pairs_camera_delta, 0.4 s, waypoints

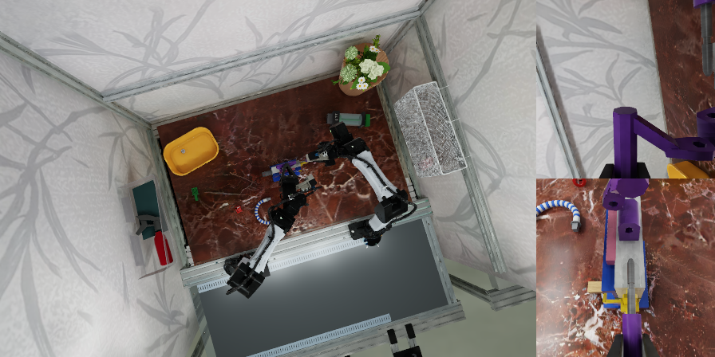R 186 -83 1212, -70 23 67, -26 -97 6, 12. L 76 -47 1146, -6 -93 37, -10 38 92, 13. Camera 1378, 0 -5 -100

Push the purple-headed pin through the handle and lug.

R: position x=+2 y=+0 z=+1 rotation rx=-0.1 ry=+0.3 rz=+0.1 grip=-6 | L: position x=+12 y=-13 z=-11 rotation rx=+4.2 ry=+0.0 rz=+2.2 grip=-13
